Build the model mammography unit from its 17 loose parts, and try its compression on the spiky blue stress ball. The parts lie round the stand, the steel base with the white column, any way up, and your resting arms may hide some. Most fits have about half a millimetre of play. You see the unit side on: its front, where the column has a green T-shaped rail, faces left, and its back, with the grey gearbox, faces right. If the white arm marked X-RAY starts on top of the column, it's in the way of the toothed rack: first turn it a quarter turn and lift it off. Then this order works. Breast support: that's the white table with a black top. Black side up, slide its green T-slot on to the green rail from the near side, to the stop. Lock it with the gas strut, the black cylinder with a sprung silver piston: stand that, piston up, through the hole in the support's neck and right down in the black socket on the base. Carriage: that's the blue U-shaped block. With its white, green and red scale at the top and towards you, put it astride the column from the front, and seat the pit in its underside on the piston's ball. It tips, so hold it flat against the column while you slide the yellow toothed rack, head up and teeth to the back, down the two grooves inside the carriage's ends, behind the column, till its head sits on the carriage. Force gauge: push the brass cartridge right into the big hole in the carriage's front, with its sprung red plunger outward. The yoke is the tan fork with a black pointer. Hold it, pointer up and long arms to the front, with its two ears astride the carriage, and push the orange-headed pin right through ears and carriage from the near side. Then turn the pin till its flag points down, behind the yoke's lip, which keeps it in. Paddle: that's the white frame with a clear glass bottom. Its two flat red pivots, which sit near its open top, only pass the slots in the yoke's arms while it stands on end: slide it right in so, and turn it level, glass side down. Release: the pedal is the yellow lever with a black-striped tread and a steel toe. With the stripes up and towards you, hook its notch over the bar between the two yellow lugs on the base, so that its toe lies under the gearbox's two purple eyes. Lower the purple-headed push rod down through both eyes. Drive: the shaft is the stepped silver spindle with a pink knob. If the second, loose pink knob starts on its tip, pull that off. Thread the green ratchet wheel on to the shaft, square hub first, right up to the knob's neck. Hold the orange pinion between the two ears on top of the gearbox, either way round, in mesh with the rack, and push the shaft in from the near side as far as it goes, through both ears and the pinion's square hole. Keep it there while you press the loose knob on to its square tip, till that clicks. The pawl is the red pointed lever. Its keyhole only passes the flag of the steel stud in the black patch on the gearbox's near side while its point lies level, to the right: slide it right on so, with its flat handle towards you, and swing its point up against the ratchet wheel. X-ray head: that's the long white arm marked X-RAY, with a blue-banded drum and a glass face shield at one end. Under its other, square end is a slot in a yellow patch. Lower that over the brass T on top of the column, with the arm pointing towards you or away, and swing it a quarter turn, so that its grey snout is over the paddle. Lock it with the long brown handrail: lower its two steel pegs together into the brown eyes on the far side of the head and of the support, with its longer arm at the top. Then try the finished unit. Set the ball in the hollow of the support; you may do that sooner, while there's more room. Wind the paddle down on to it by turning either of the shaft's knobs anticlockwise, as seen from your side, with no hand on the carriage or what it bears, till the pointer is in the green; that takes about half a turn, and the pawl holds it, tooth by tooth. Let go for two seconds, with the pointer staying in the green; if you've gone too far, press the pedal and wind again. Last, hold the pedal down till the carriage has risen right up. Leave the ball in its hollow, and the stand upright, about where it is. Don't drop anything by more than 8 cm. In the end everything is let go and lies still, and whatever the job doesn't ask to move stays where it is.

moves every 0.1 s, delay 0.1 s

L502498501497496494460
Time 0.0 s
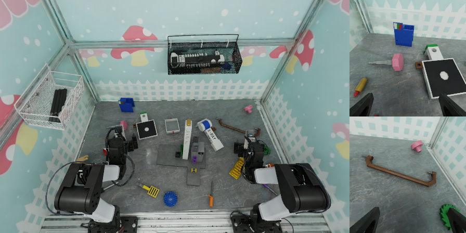C550 R596703376525539589596480482095 L432698381487533593599498514095

L503497503493492489460
L502491504491487484462
L501483506492484482482
L498485504491481482491
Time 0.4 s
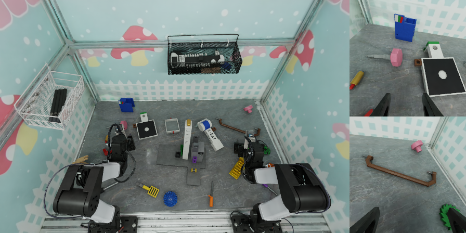C550 R596703376525539589596480482095 L434698382485541590597490520043

L496491500489480482500
L495495500488479483500
L494494500488478483500
L494494503489477484500
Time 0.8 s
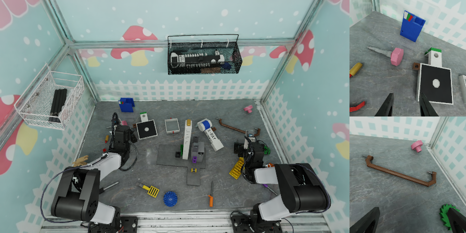C550 R596703376525539589596480482095 L434694385479552583589476538038

L494498505488477484500
L495504505487477484500
L496506505487478484500
L496504505488478484500
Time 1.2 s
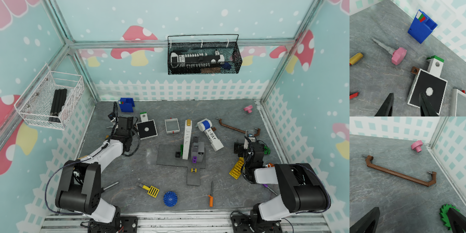C550 R596703376525539589596480482095 L434691389474564573575466557038

L496503505489477484500
L496502505489477484500
L498501504490478484500
L499501503490479484500
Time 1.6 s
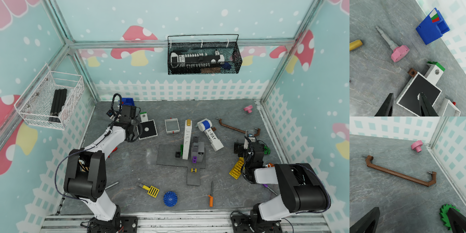C550 R596703376525539589596480482095 L435691393472574561556461573038

L500501501490479483500
L498501502490479482500
L497502502490478482500
L497505503490478482500
